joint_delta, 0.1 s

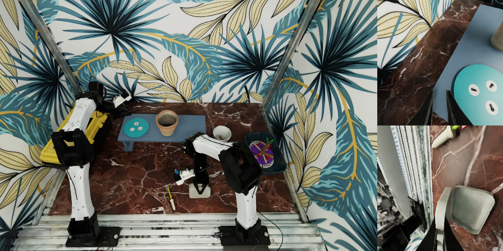R joints 34 113 77 -84 -18 -61, 165 -128 65, -59 -2 -81, 81 2 -59, 9. L joints 5 137 133 -62 43 57, 552 240 157, 35 -65 -67, -88 -47 0, 21. Camera -115 -56 882, 62 -2 -78, -1 -100 2

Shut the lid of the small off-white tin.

R500500500500500500498 L500500500500500500499
